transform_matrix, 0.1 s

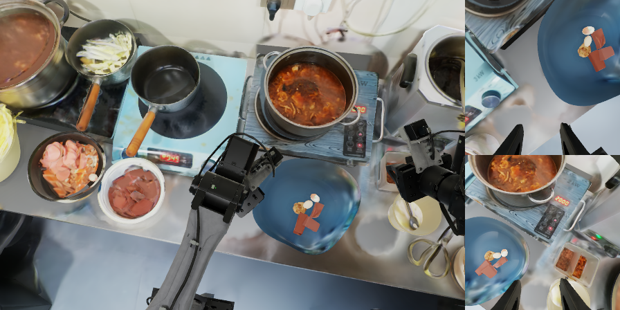R 373 -169 275, 52 28 -81, 52 -85 4, 44. L 288 144 202, 29 -20 -94, -65 -76 -3, 40. Camera 89 139 1018, 32 5 -95, 17 -99 0
right matrix: 0.680 0.520 0.516 0.373 0.440 -0.853 0.280 -0.169 0.586 0.037 -0.809 0.275; gripper: 0.044
left matrix: 0.708 -0.646 0.285 0.288 -0.615 -0.763 -0.199 0.144 0.346 -0.034 -0.938 0.202; gripper: 0.040

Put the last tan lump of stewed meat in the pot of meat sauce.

right matrix: 0.692 0.553 0.464 0.346 0.458 -0.833 0.311 -0.189 0.558 -0.003 -0.830 0.258
left matrix: 0.628 -0.745 0.224 0.289 -0.701 -0.667 -0.254 0.128 0.339 0.002 -0.941 0.189; gripper: 0.041
